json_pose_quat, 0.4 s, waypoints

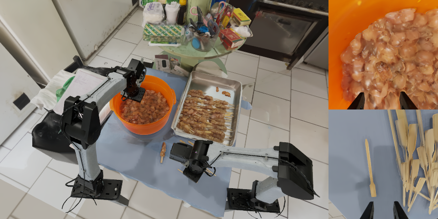R 87 -83 55, 0 -7 -100, 84 -54 4, 27. L 419 214 115, 28 -1 -96, -28 -96 -7, 45. Camera -105 41 853, 53 3 -85, 7 -100 1
{"right": {"position": [0.087, -0.083, 0.055], "rotation": [0.033, 0.877, 0.480, -0.016], "gripper": 0.027}, "left": {"position": [0.419, 0.214, 0.115], "rotation": [0.018, -0.980, 0.143, -0.140], "gripper": 0.045}}

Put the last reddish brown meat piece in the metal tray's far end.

{"right": {"position": [0.084, -0.060, 0.061], "rotation": [0.005, 0.870, 0.492, 0.000], "gripper": 0.026}, "left": {"position": [0.418, 0.215, 0.095], "rotation": [0.026, -0.981, 0.138, -0.131]}}
